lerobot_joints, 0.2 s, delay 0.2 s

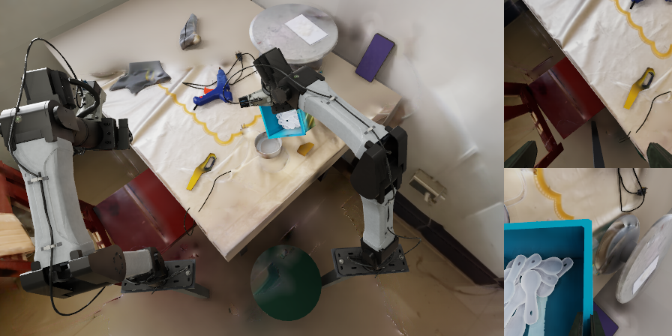R joints 34 117 115 -53 24 -72, 466 -77 223, 66 -4 -75, 74 17 65, 7. L joints 12 77 100 -84 6 11, 279 354 316, 48 0 -88, -1 -100 -1, 92. Camera -121 28 870, 47 -1 -88, -7 -100 -2
{"right_j1.pos": 34.2, "right_j2.pos": 117.0, "right_j3.pos": 114.7, "right_j4.pos": -53.0, "right_j5.pos": 23.9, "right_j6.pos": -72.4, "right_grip.pos": 8, "left_j1.pos": 12.4, "left_j2.pos": 77.4, "left_j3.pos": 99.7, "left_j4.pos": -83.9, "left_j5.pos": 5.6, "left_j6.pos": 11.3, "left_grip.pos": 100}

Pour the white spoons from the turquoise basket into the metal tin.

{"right_j1.pos": 33.2, "right_j2.pos": 117.0, "right_j3.pos": 111.7, "right_j4.pos": -49.2, "right_j5.pos": 27.2, "right_j6.pos": -76.9, "right_grip.pos": 0, "left_j1.pos": 12.4, "left_j2.pos": 77.4, "left_j3.pos": 99.7, "left_j4.pos": -83.9, "left_j5.pos": 5.6, "left_j6.pos": 11.3, "left_grip.pos": 100}
